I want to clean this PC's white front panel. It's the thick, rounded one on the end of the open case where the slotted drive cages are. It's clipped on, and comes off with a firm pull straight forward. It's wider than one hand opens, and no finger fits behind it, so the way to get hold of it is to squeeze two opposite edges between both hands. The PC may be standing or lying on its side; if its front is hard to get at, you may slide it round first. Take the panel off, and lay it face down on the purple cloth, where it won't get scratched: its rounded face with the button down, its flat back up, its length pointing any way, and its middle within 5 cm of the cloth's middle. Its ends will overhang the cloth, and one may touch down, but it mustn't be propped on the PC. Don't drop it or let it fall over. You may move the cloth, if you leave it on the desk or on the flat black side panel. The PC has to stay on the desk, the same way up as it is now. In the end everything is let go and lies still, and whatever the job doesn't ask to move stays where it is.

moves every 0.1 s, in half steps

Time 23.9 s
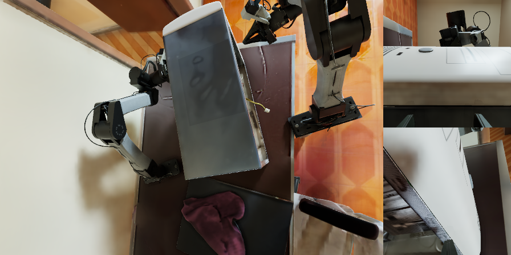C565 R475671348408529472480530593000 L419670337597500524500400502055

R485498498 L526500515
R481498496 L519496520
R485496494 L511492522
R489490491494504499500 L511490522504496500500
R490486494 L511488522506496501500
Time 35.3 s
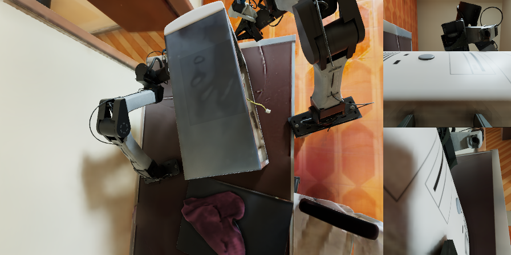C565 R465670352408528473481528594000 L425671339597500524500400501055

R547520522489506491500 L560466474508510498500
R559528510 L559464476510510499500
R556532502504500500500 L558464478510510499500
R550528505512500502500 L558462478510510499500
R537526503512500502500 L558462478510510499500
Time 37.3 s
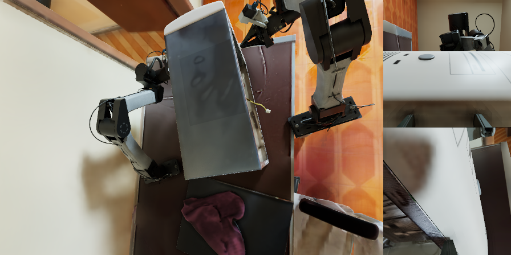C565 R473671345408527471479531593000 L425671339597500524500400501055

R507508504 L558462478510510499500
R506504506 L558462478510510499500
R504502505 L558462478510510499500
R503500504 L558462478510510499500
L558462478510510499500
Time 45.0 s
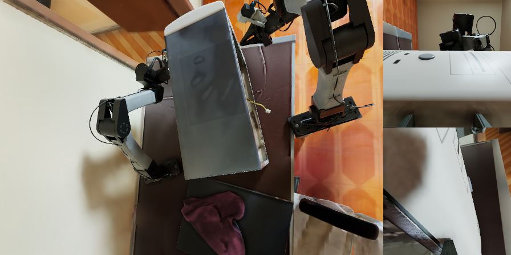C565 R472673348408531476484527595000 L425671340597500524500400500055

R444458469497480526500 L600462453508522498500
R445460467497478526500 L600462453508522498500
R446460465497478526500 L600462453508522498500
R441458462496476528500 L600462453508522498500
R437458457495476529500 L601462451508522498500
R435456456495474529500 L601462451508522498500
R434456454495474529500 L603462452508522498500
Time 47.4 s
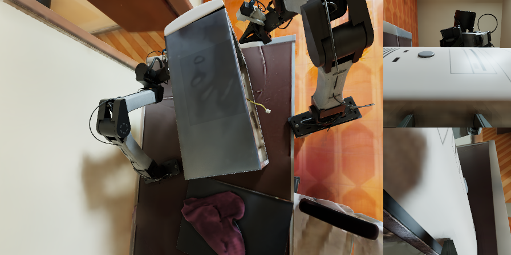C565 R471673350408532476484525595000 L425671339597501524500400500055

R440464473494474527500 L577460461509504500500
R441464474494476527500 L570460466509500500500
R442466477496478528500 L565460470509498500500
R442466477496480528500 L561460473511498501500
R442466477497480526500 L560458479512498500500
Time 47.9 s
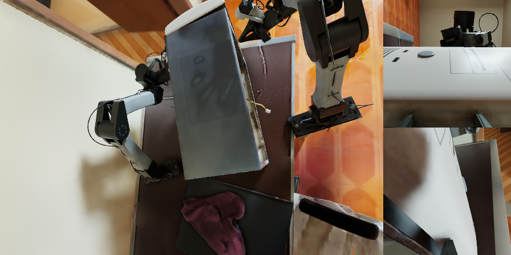C565 R471673351409532474482526595000 L425671339596502528502400501055

R444466478495482525500 L557458484510498499500
R444466478495482525500 L556458486510500499500
R445466476493482524500 L559458481510504499500
R446466474493482524500 L560458474510508499500
R445466471493482524500 L562458471510510499500
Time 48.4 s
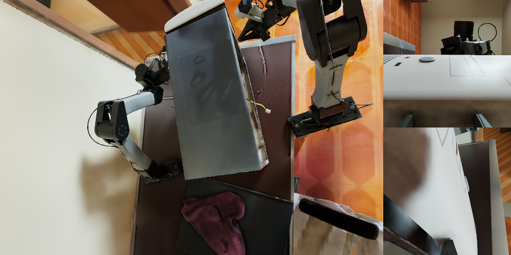C565 R470673352409533474482526595000 L424671342594502535502400501055

R445464471493482524500 L564458467510512499500
R445464471492482526500 L565458466510514499500
R445464471492482526500 L566458464510514499500
R445464471492482526500 L566458464510516499500
R446464470492482526500 L565458461510516499500
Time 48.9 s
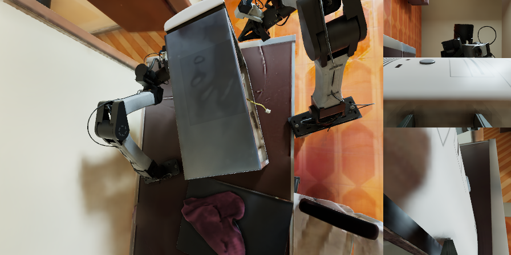C565 R470673352409533474482526595000 L423671343593502536502400501055

R446464470492482526500 L565458461510516499500
R446464470492482526500 L565458461510516499500
R446464470492482526500 L565458461510518499500
R446464470492482526500 L566458459510518499500
R446464470492482526500 L566458459510518499500
R447466472493482524500 L564458467510518499500
R447466475493484524500 L563460474508520498500
R446468481494486522500 L563460485508522498500
R447468484493488521500 L563462494509526496500
R450472483492490518500 L563464499509530496500
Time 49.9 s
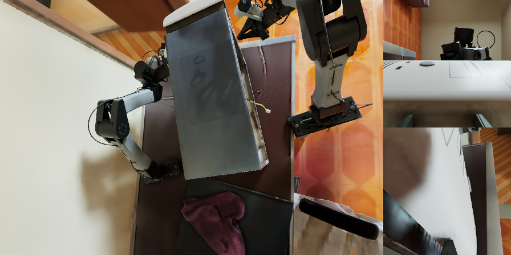C565 R469673355408532476483523596000 L422671347593502537502400500055

R453476482491490516500 L566468496506534494500
R454478476488490514500 L570468489505536496500
R456480473488490514500 L573470484504538497500
R457478471489490512500 L575468478504538497500
R458476469490488513500 L577466472506538497500
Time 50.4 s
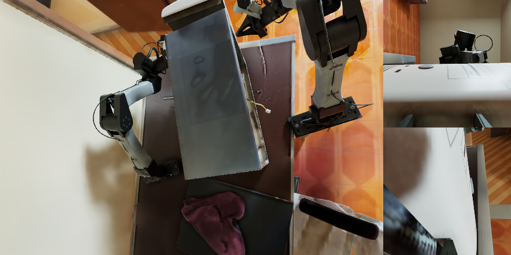C565 R468673358407531480488524596000 L420671355594501533501400499055

R459476468491488511500 L580468465504536497500
R460480466494486510500 L581474458501534498500
R461488464495486509500 L580482451501532498500
R461492464498484508500 L580488451501530498500
R461496464496484507500 L580490451499530497500
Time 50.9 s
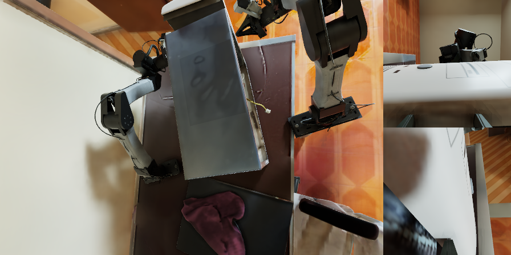C565 R468674358407531481490527596000 L420672356595501531501400500055

R461498464497484505500 L579492453499528497500
R462504465497486505500 L579496453498528499500
R462510465496486503500 L579502453497528498500
R462514465495486502500 L579504453497528498500
R462512465495486502500 L579504453496528500500
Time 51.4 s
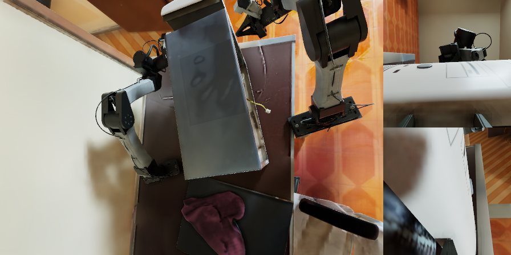C565 R468674359407530482490526596000 L420672356595500530500400500055

R462512465495486502500 L579502453496526500500
R462512465495486502500 L579502453496526500500
R462512465495486502500 L579502450496526500500
R462512465496486500500 L579502450496526500500
R462512465496484500500 L580502451496526500500
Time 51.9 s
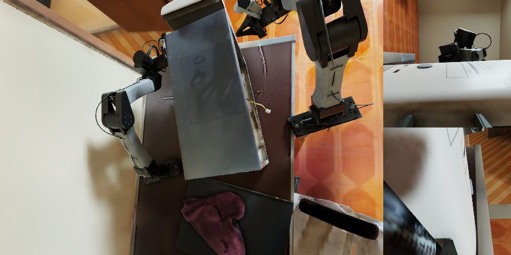C565 R468674359406530482490526596000 L420672356595500530500400500055

R462512465496484500500 L580502451496526500500
R462512465497486501500 L580502451496526500500
R463512468497486501500 L579502453496526500500
R463512468497486501500 L579502453496526500500
R463510468497486501500 L580502451496526500500
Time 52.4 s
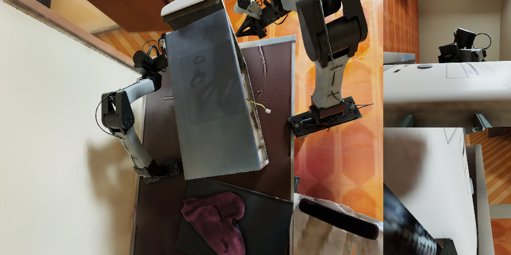C565 R468674358406530482490526596000 L420672356595500530500400500055

R463510468497486501500 L580502451496526500500
R471510474497488501500 L559506464496520500500
R480510482498492499500 L539510476494512499500
R489510487498494499500 L523508483494508499500
R496512491497496496500 L507506492496504500500
R521504496498496499500 L487502490498502499500
R545496502503496504500 L466498490500500500500
R535492515512496507500 L474500490
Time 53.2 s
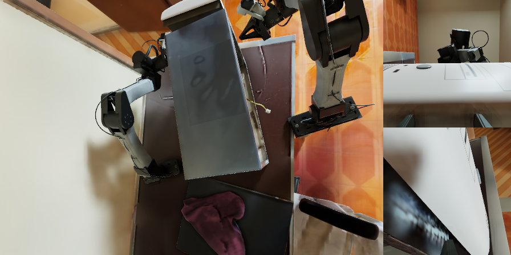C565 R473674356407531479490533594000 L418672356596500529500400498055

R518492529523500513540 L478504490
R502496522518502517540 L489504487
R495492513512506520537 L493504484
R498488503502508522515 L488504484
R497474496494508522507 L483504486
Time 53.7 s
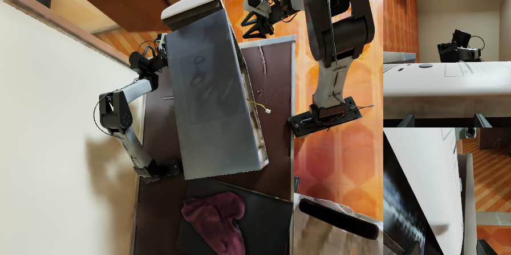C565 R474673361404524489492511599054 L415672356596500529500400498055

R498466492492504523500 L481504485
R500470488486502520500 L482502483
R500476488484500516500 L484502484
R500478488485500514500 L485500482
R498480487485498514500 L484500484
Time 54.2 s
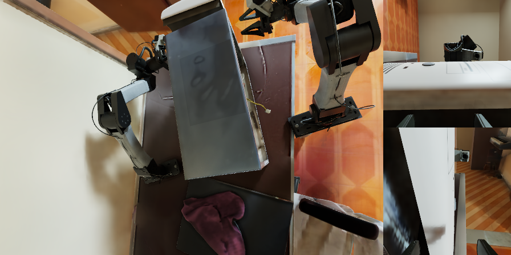C565 R473666362401511494493500600054 L411672356596500529500400499055

R499480486484498512500 L485500482
R502486485479498509500 L485498482
R500494488479498504500 L491498483
R500494491481498505500 L491496483
R499492493488498505500 L491496483
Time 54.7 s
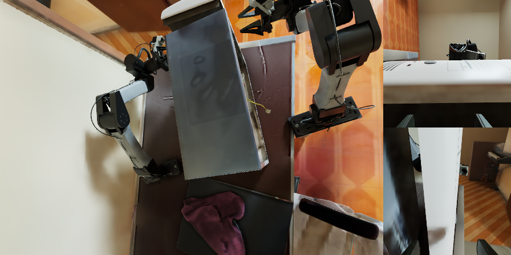C565 R473661360400503493493495600054 L408673355596500529500400499055

R499500493482498504500 L490496485
R498508495483500502500 L490496485
R497512496483500502500 L490496485
R498520499481500501500 L494494485
R496526503479500497500 L499496486
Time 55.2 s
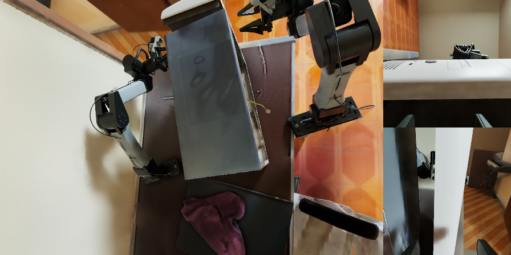C565 R474657359400499493493493599054 L406673355596500529500400499055

R497532505477500496500 L502496485
R497526505485500498500 L502496485
R497522505491500500500 L502496485
R497528505488500498500 L502494488
R497524505489500499500 L501488489
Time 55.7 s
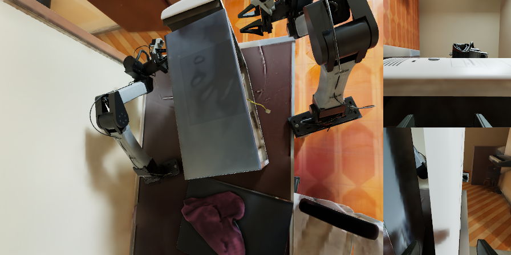C565 R474659359400500493493500600054 L406674354596500529500400501055

R496512503 L501484494
R497506501 L502482497
L501486498
L500492500
hold
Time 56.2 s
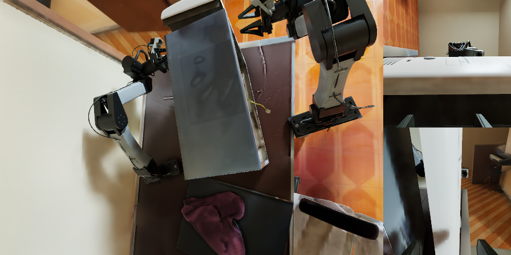C565 R474660359400500493493501600054 L406672353596500529500400499055

hold
hold
R484500496
R468500491
R452500491
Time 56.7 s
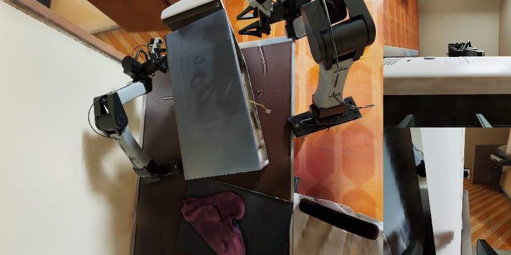C565 R471661358400500492492502600054 L406672353596500529500400500055

R447500496
R453498501
R461496508504506500500
R466492511504506500500
R470490513507504499500
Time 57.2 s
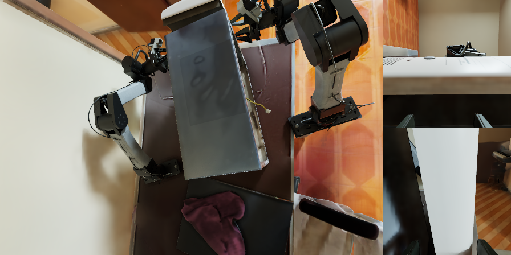C565 R464662356400500491491505600054 L406672353596500529500400500055

R473488512509504500500
R473486512511502501500
R474486510510502503500
R474486510510502503500
R478486511508502502500
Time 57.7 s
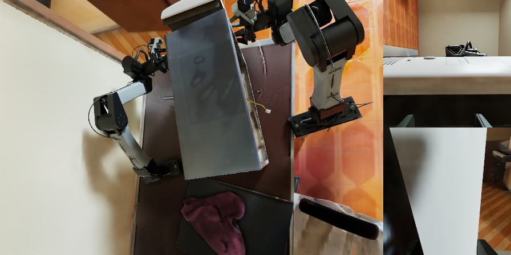C565 R460663356400501492492505600054 L406672353596500529500400500055

R484482512508502502500
R489480512510502503500
R490482510508502502460
R491484508508502502460
R492484507508500502467
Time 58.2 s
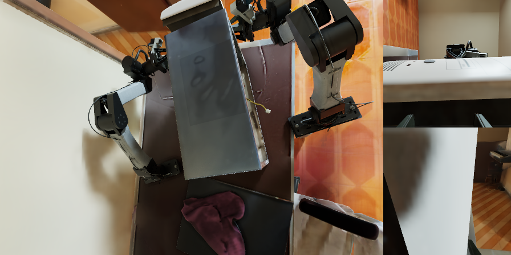C565 R459663357400501494494504600032 L406672353596500529500400500055

R494486503506498501469
R494486503506498501469
R496486503508500502469
R499486502508500502490
R501488503
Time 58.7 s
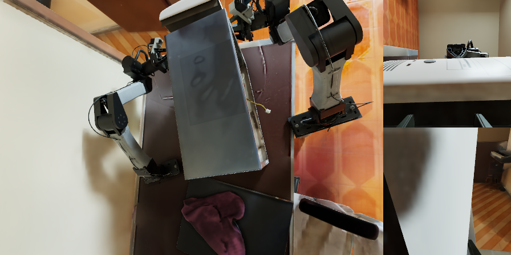C565 R458662357400501493493504600032 L406672353596500529500400500055

R501490503
R502492501
R502494501
R502494501
R502494501
R502494501
R500494500
R500494500
R500494500
R500494500
R501494498
R501496498
R501496498
R501496498
R501496498
R501496498
R501496498
hold
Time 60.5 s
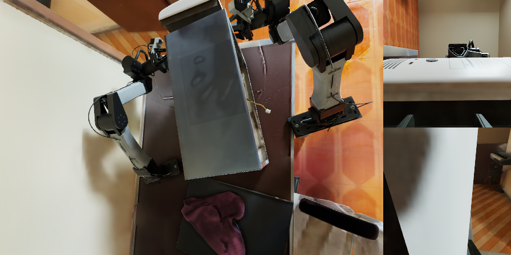C565 R458661358400501493493501600032 L406672353596500529500400500055

hold
hold
hold
R500476509
R499448518502500501490
R494404531510502506490
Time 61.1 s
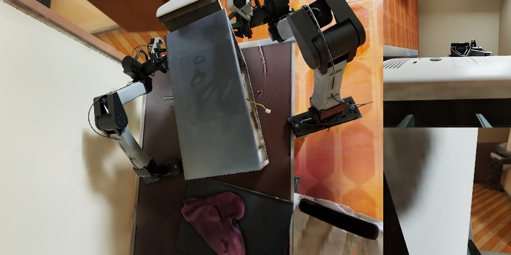C565 R457657359400501493493501600032 L406672353596500529500400500055

R492374539522504510490
R488362537521506512490
R485364535519506511490
R479366529514506512490
R474368526512506511490
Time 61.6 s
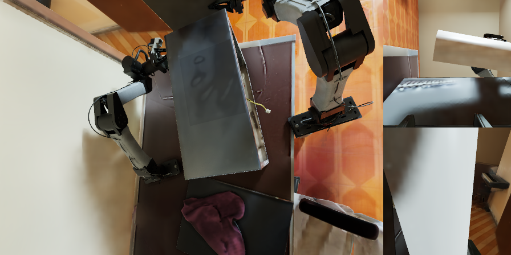C565 R455631365400494493494484599032 L406672353596500529500400500055

R468366516508508514490
R459362504510506515490
R454360492511506518490
R451360486510508519490
R449364476506510522490
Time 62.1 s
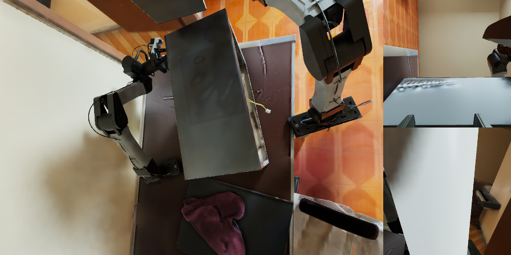C565 R447604364401486492496472596032 L406672353596500529500400500055

R448368471504512525490
R448370462503514527490
R448372454499514530490
R448376446497514530490
R452380439492514530490
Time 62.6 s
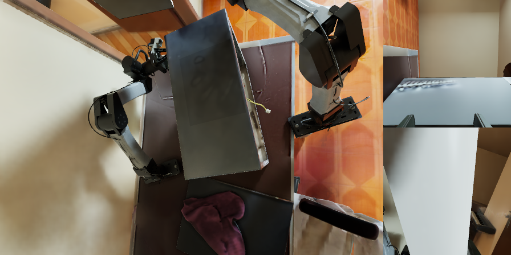C565 R433579350405471490500466594032 L406672353596500529500400500055

R457388430486514529490
R460394425483512530490
R470410430479512525490
R477426439478510519490
R484440447475510516490
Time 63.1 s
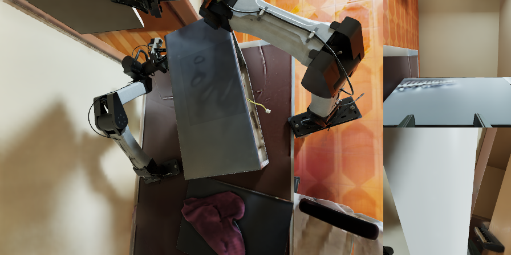C565 R424564330409459491503473596032 L406672353596500529500400500055

R491454472479510513490
R494460467478506511490
R492462457475504507490
R489460439473500508490
R496460450479500509490
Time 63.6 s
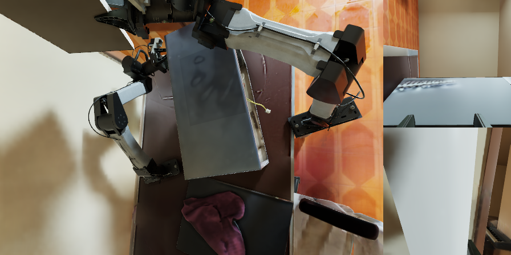C565 R419561318410457494501484599032 L406672353596500529500400500055

R503462449479500509490
R504466447475500504490
R499472433471498502490
R499478449476498502490
R501484453477500501490
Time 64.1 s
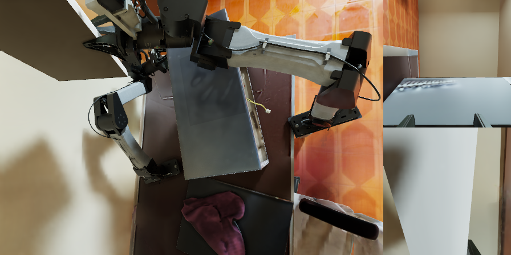C565 R418557303410457494495496600032 L406672353596500529500400500055

R499492449472500496490
R496496434469496494490
R499496449476496498490
R501500453475498495490
R501510450473498491490
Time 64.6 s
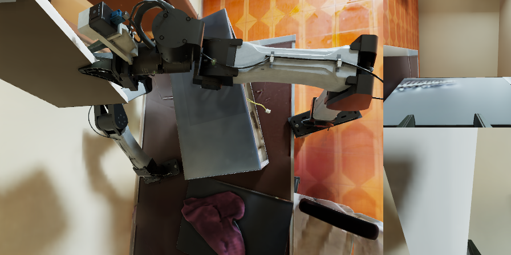C565 R418557291409459495491507599032 L406672353596500529500400500055

R496518434470496488490
R496516450477496492490
R494524453477498487490
R492534449477498485490
R492540433473496483490
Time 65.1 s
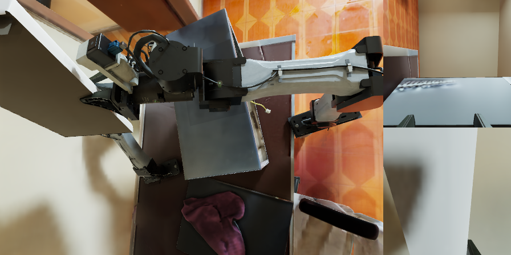C565 R418560275406466495486522597032 L406672353596500529500400500055

R493532448479496488490
R493536450480498486490
R494540449479500484490
R497546432477498480490
R495538447482498483490
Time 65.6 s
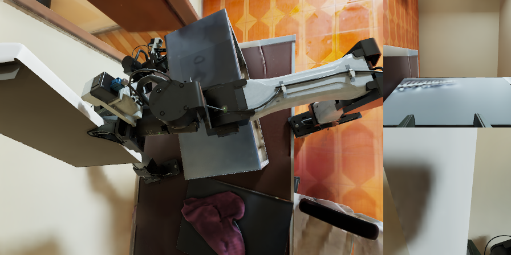C565 R419565260404474493484534593032 L406672353596500529500400500055

R495540451484498484490
R497544448482500483490
R497550432480498482490
R495544444486498485490
R491552447486500483490
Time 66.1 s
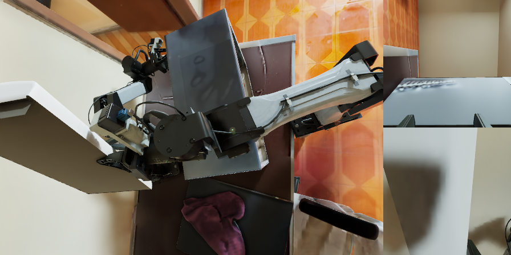C565 R421569248402480491483542589032 L406672353596500529500400500055

R488562443487502481490
R488572427487500479490
R484568438490500481490
R480578438492500477490
R476588432493502475490
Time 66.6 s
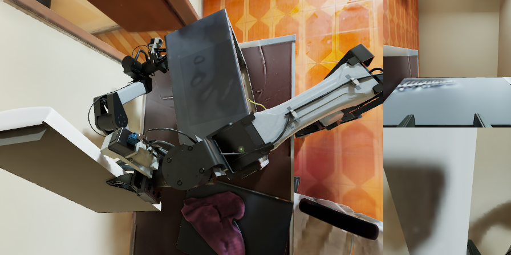C565 R424574237401486492486551585032 L406672353596500529500400500055

R480596418491500475490
R477584430494500478490
R480586434493500480490
R484586434493502480490
R489594422493502480490
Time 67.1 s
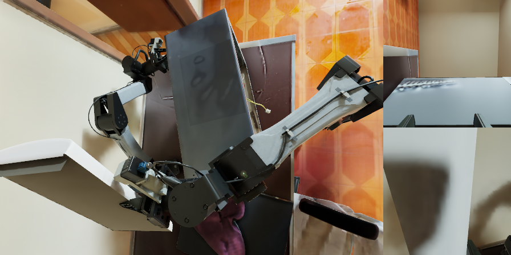C565 R425581226401494491489556582032 L406672353596500529500400500055

R486584435496500482490
R486590435496502482490
R490592432495502481490
R493598423495502481490
R491588435495502484490
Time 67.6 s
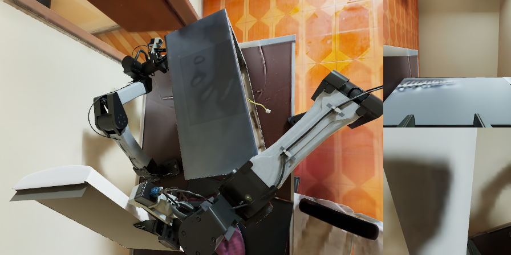C565 R428591213401501488491561579032 L406672353596500529500400500055

R491596435495502484490
R492596436494504485490
R496602429493504484490
R495592440496504486490
R496598442496504486490
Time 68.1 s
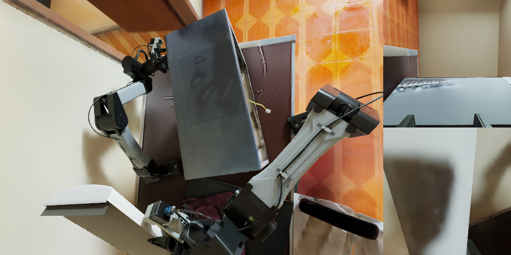C565 R430601203401505487494565575032 L406672353596500529500400500055

R497600443493504487490
R502608435492504486490
R501598445496504486490
R500604447495504488490
R501608450491506488490
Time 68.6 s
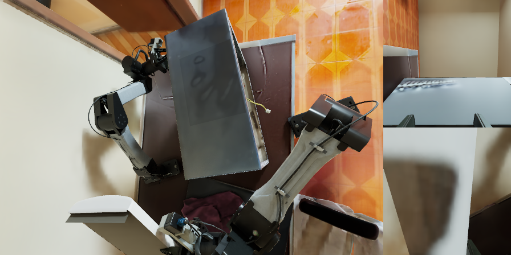C565 R432612193401508486496571570032 L406672353596500529500400500055

R505616446489506487490
R503606454495506488490
R507610456492504489490
R506612460490506490490
R510620458488506489490
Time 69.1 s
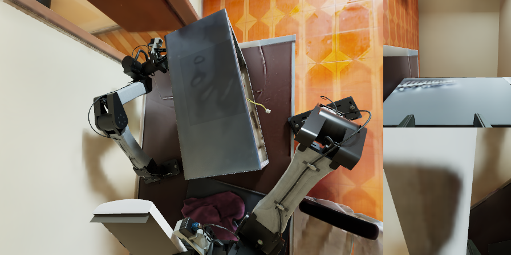C565 R434624185401509486498578562032 L406672353596500529500400500055

R506610464492506489490
R509618468491506488490
R511620472485506489490
R514628471483508490490
R511614476490506490490
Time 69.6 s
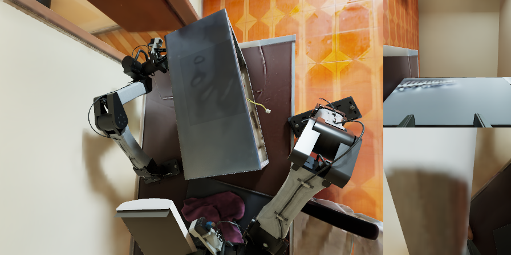C565 R437638179402510485501586551032 L406672353596500529500400500055

R514622480490506490490
R515622486483506490490
R519632487478508490490
R515620490487506490490
R515624497488506489490
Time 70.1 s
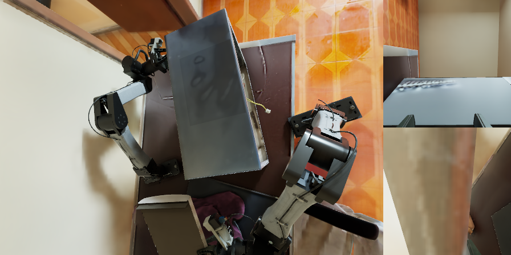C565 R440652176402510485503593537032 L406672353596500529500400500055

R519624504483506490490
R521632507478506490490
R518616505488506489490
R517622510488504489490
R519612515484504491490
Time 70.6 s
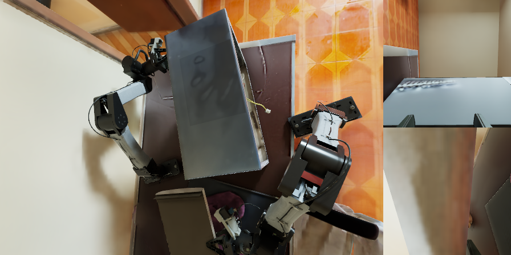C565 R442665176402508484505598520032 L406672353596500529500400500055

R520614518483504490490
R519616515491504488490
R516598512497504489490
R514584512496504491490
R513574514497504494490
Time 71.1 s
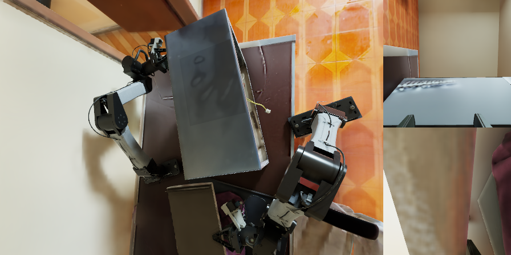C565 R444675178402509484508599508032 L406672353596500529500400500055

R514576517498504492490
R514580517503504490490
R514578515503502490490
R513572514502502492490
R513570514503502495490
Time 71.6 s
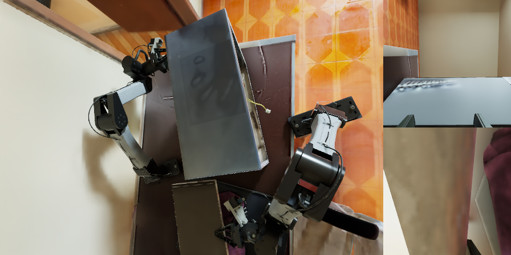C565 R445678179402509484509600502032 L406672353596500529500400500055

R513572514504502493490
R512570511508502493490
R510564510509502492490
R511556509510502494490
R511554509510502494490
